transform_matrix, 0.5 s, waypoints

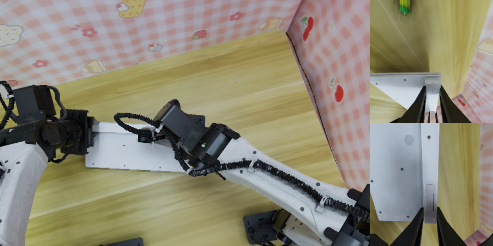R 270 -20 76, 35 14 -93, 92 -23 32, 24. L 324 200 73, 25 -30 -92, 92 -22 32, 24. Camera 141 0 758, 22 -4 -98, -19 -98 0
right matrix: 0.167 0.920 0.355 0.270 0.964 -0.228 0.136 -0.020 0.206 0.319 -0.925 0.076; gripper: 0.024
left matrix: 0.298 0.920 0.254 0.324 0.930 -0.219 -0.295 0.200 -0.216 0.324 -0.921 0.073; gripper: 0.024

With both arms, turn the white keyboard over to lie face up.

right matrix: 0.103 0.721 0.685 0.287 0.973 -0.215 0.081 -0.021 0.205 0.659 -0.724 0.124; gripper: 0.000
left matrix: 0.386 0.721 0.575 0.341 0.908 -0.189 -0.373 0.197 -0.160 0.666 -0.728 0.123; gripper: 0.000
